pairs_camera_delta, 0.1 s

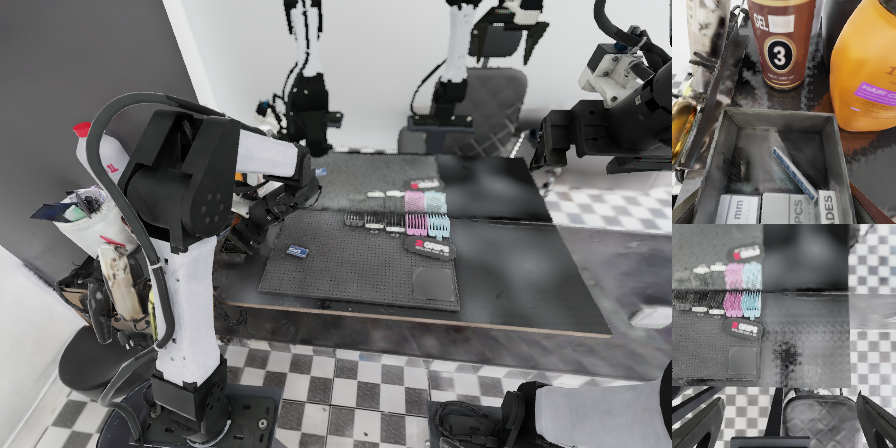R 316 -78 398, 9 25 96, 99 5 -11, 92. L -226 21 651, -79 40 47, 7 -70 71, 82. Camera 559, -5 -68 -73

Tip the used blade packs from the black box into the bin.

R: position x=+0 y=+0 z=+0 | L: position x=-1 y=-21 z=-19 rotation rx=+2.4 ry=+0.2 rz=+0.4 grip=-14
